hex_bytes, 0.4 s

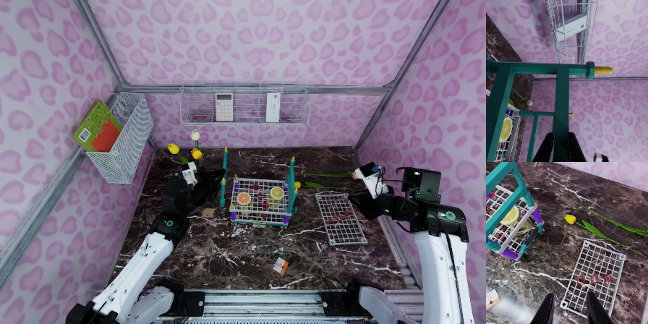R 346 583 334, -30 71 64, 91 0 42, 28. L -76 568 417, 62 9 78, 12 -99 2, 12. Camera 886, -1 77 63, 100 1 0

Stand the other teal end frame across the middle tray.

800800800800800800B1C7B67568C57D6793775FFF
